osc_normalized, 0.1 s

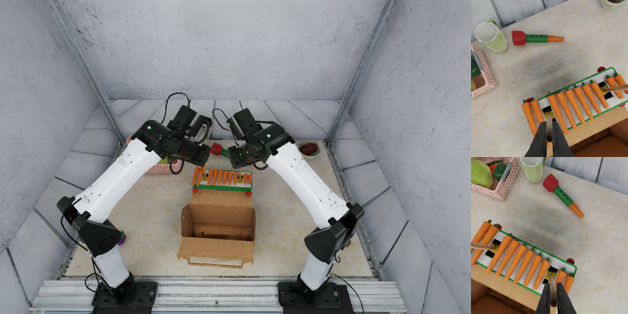R 341 -74 322, 53 20 -82, 36 -93 0, 7. L 348 51 322, 51 -26 -82, -45 -89 1, 7. Camera -145 -56 875, 66 0 -75, 0 -100 1

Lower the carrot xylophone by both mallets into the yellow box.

[-0.084, 0.008, -0.008, -0.003, 0.005, 0.005, 0.99, -0.083, 0.002, -0.008, 0.000, 0.000, 0.000, 1.00]
